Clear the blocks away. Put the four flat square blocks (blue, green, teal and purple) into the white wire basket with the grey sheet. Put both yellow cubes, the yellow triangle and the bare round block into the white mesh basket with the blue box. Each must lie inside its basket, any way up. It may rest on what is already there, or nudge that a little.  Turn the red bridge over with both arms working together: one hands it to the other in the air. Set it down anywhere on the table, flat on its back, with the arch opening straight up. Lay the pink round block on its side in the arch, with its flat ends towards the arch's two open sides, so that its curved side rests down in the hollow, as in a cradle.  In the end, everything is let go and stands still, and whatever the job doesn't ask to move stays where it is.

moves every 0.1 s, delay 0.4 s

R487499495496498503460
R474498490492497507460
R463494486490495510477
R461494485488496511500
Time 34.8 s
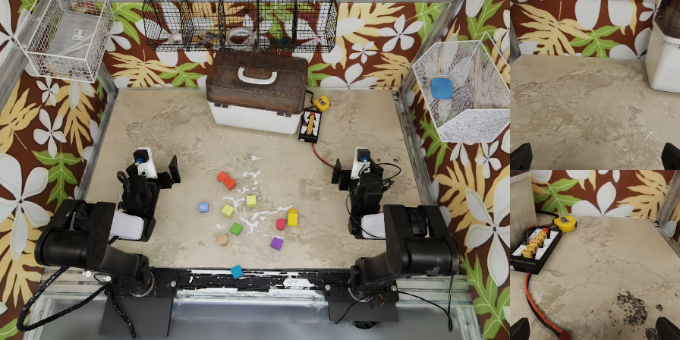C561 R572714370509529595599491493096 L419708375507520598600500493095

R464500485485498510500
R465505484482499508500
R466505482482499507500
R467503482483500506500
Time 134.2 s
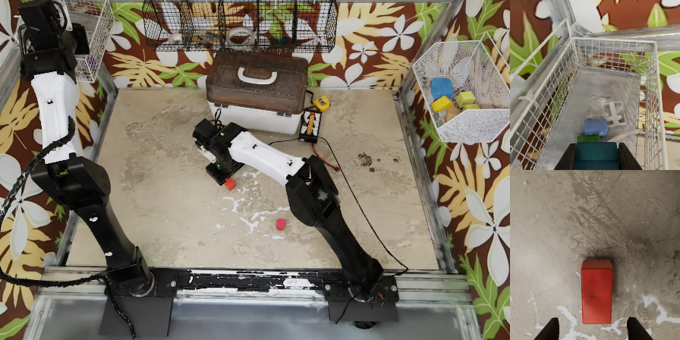C561 R473721363486598512568501573053 L373634431472533590594529518028

L492480501506499505490
L492485501504499504490
L492487500503499503490
L493486499503499503490
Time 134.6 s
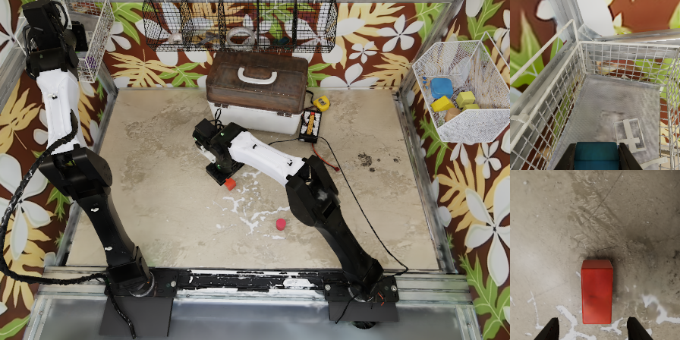C561 R473721363487598512568501573053 L368637437470530590593531521028

L494486498503500503490
L495484498504500503490
L494484498504500503490
L495484499504500503490
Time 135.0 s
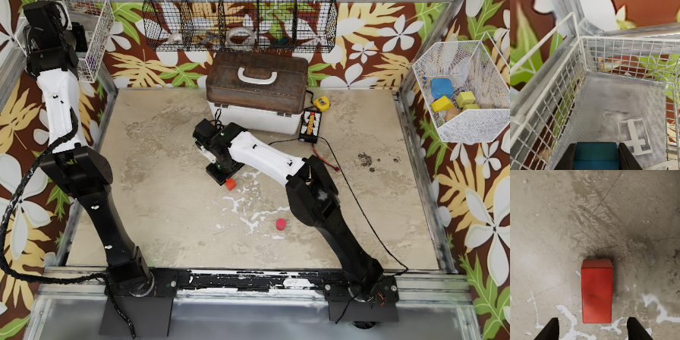C561 R473721363487598512568501573053 L367640438469534589593531520028

L496482499504500503490
L496481500505500504490
L496480499505500504490
L497480499506500504490
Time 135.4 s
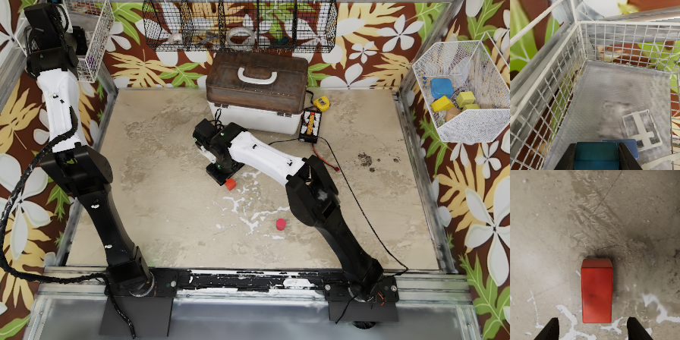C561 R473721363487598511568501573053 L366643437469537588593531520028

L497480499506500504490
L497480499506500504490
L497480499506500504490
L497481499506500503490
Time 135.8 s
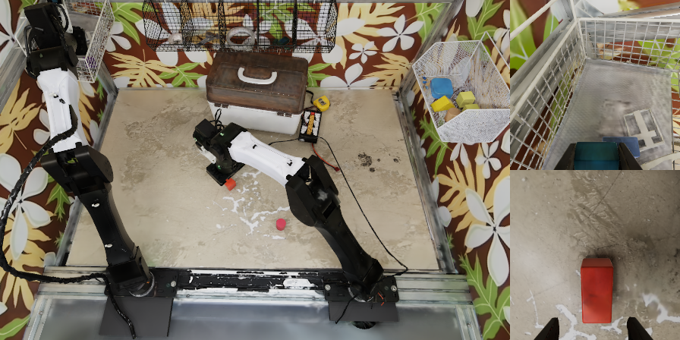C561 R473721363487599511568501573053 L366643438469538587593531520028

L499483499505500502490
L500486499504500501490
L502489499503500501490
L502490499
L502492498
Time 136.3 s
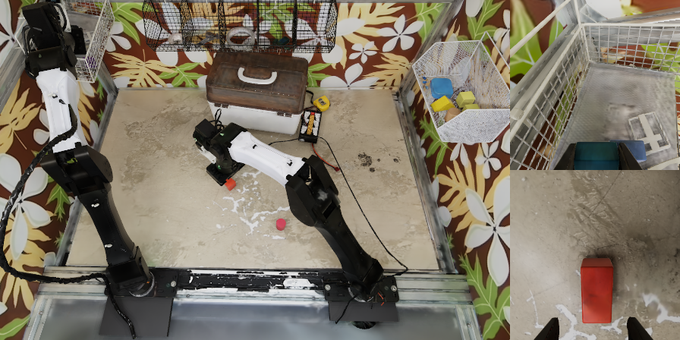C561 R473721363487599511568501573053 L365641438468535588592533520028

L502494498
L502495498
L502495498
L502495498
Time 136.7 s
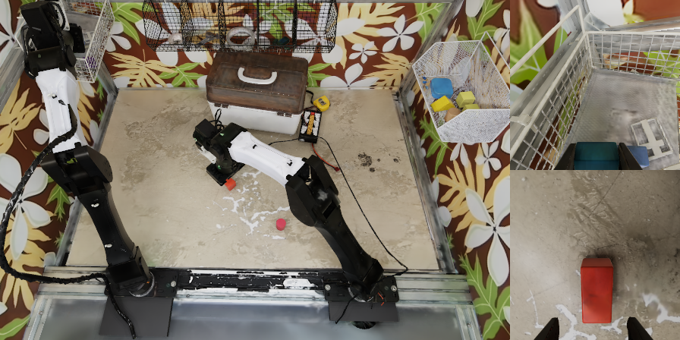C561 R473721363487599511568501573053 L364640438468533589592533521028

L502495498
L502495498
L502496498
L502496498
L501497498
L501498499
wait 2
L500502500
L500503500
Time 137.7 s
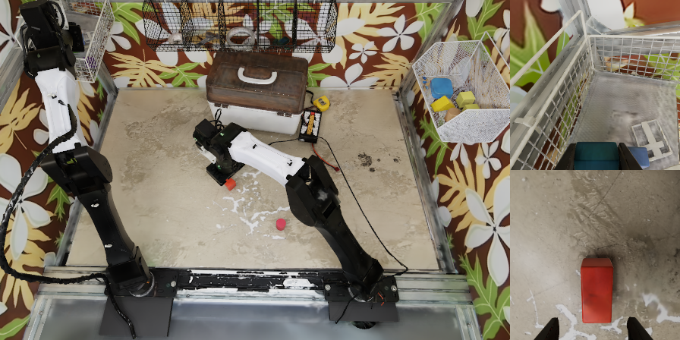C561 R473721363487598511568501573053 L365638438467532589592533522028

L500502500
L500503500
L499503500
L500503500
R499508502 L500503500499500500516
R498514504 L500503500499500500516
R498518505 L500503500499500500515
R496519505 L500503500
R496520505 L500503500
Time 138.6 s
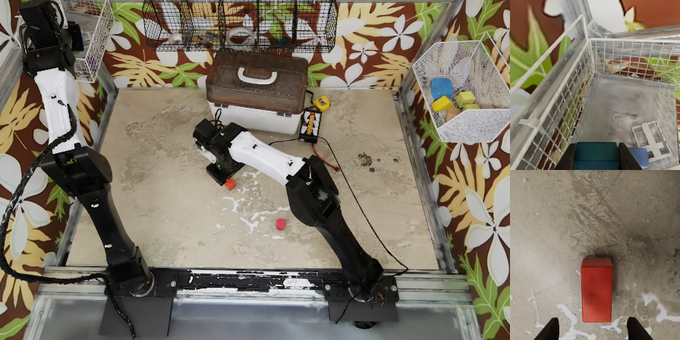C561 R473721363487598511568501573053 L365638437467532589592533522029

R495520505 L499503500
R496521505 L500503500
R497523504 L500503500
R498526503 L500503501
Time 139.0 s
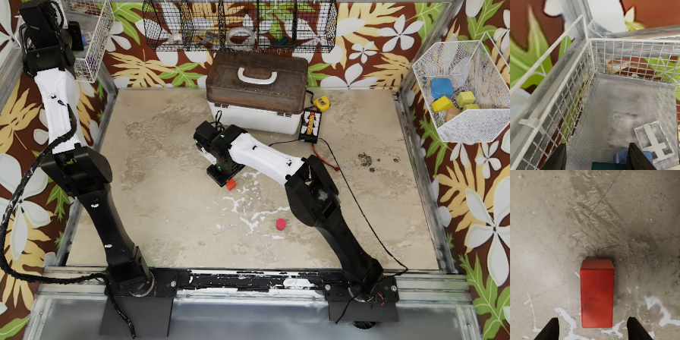C561 R473724363487598512568501573053 L365638437467532589592533522043

R498526503 L500502500
R498524503 L500502500
R498522503
R499522502
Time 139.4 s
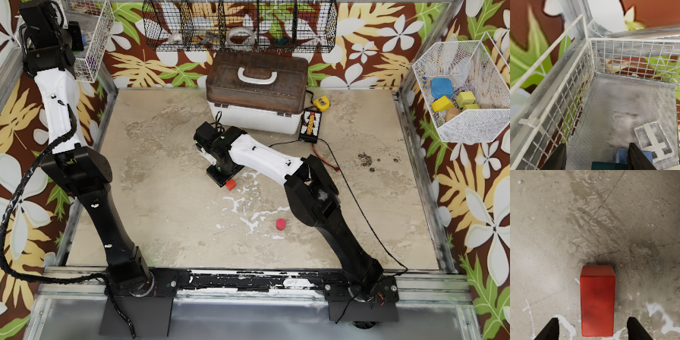C561 R472725363486598513568501573053 L365638437467532589592533522043

R499522502
R500522502498500498500
R500522501498500498500
R500520501498500498500
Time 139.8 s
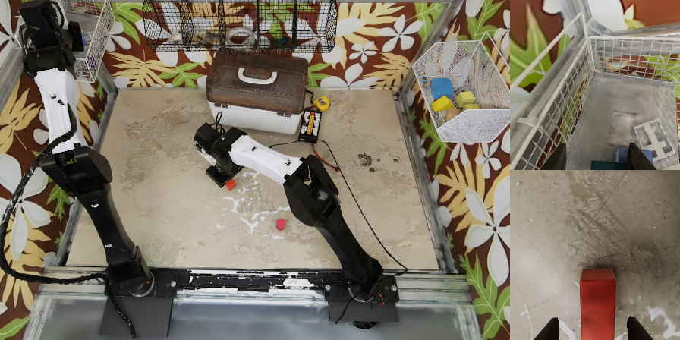C561 R472725364485598513568501573053 L365638437467532589592533522043

R501515500
R500507500
hold
R499498500
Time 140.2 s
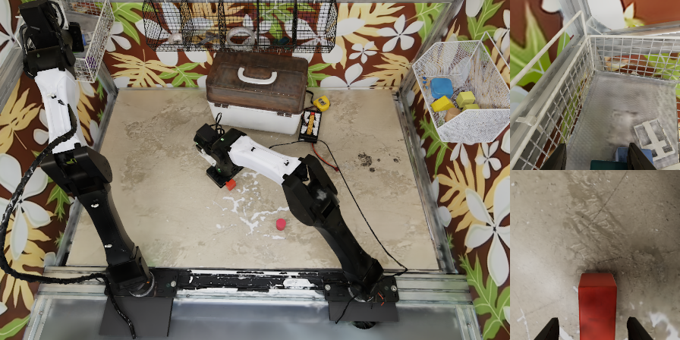C561 R472729364486598512568501573053 L365638437467533589592533522043

R499498500
R499498500
hold
hold
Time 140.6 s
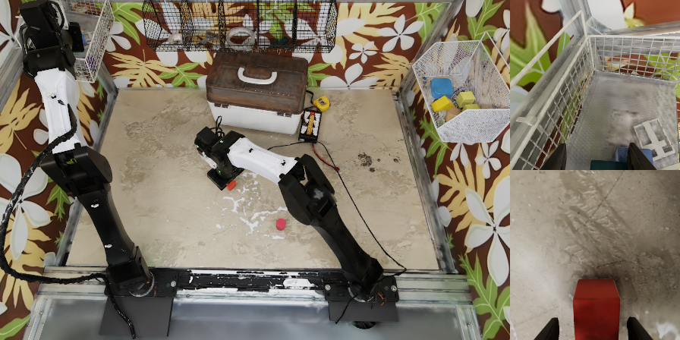C561 R472731364487598512568501573053 L365638437467532589592533522043

R500498499
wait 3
R500498500500500500460 L503486500505501501507
R500498500500500500460 L507472499510502503507
R500498500500500500465 L511459497514502504500
R500498500500500500472 L514448495518503505500
R500498500500500500471 L519451486514503503500
R500498500500500500471 L524463479509504501500
R500484500499503504490 L526479472502504498500
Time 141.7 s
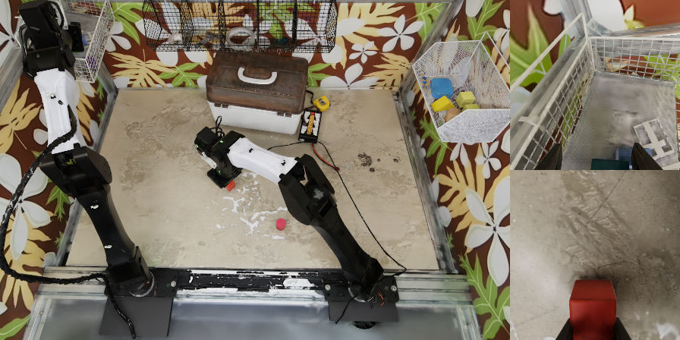C561 R472731364487598511568501573029 L365636436467530590592533522050

R499470500499506509490 L525493469497504495500
R500461501499511515490 L525502469494504493500
R500454501499514521490 L525513469491504492500
R498454503500516525490 L526522471489505491500
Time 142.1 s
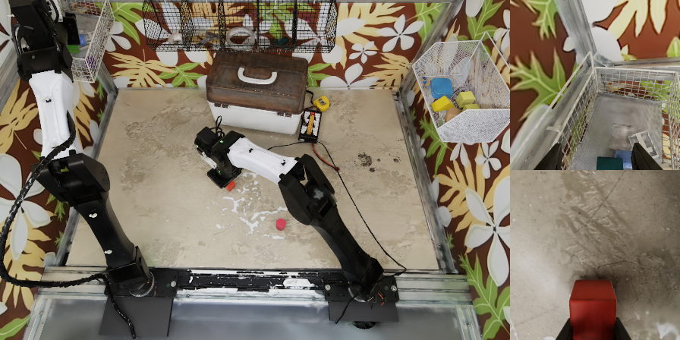C561 R472731364487598511568501573029 L371624429469521593591533523050

R493458506500517528490 L527527472488506491500
R490465507499517529490 L529528474489508491500
R488469507499516530490 L530529474490509491500
R488469508499515531490 L533529476492511491500
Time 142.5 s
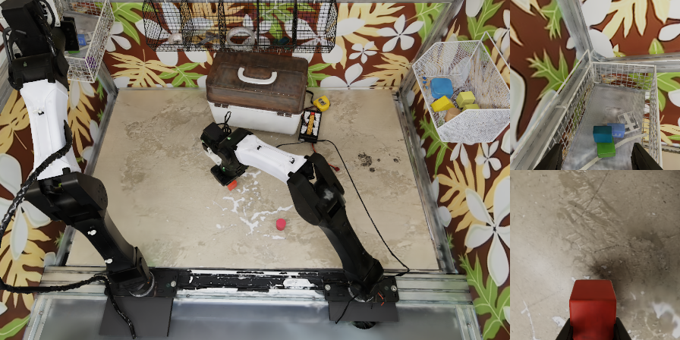C561 R474725363478597510574510567029 L376621418471525592593531521050

R487466509500514532490 L534529478494512491500
R486462511500513533490 L535530482496514492500
R486460511500512534490 L536529485498515492500
R486460511500510535490 L537528490502517492500
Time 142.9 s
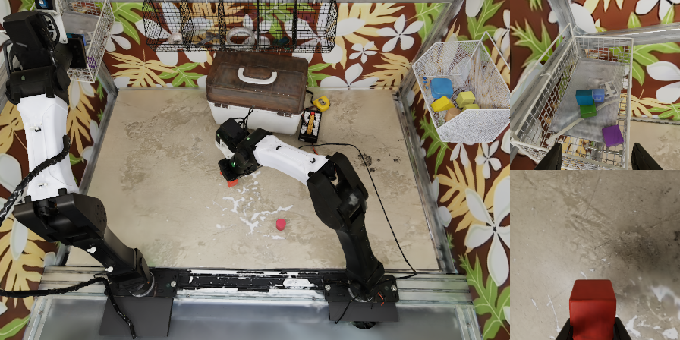C561 R476720362458590512580530551029 L384627405479536591596527512050

R487460510500509535490 L537524493505518493500
R487459510500507536490 L538522496508520493500
R488457510500506536490 L539519498510521494500
R489454510500504537490 L540518499511522494500
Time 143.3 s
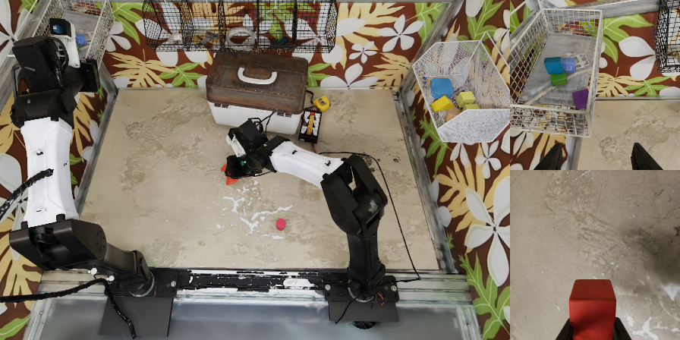C561 R476716363440578516577552538029 L394637396492542591598521499050

R490452509500502537490 L540517499511522495500
R491450508501500537490 L541516499512523495500
R492449506502497537490 L541516498512523496500
R493449505502494537490 L541516497512524496500
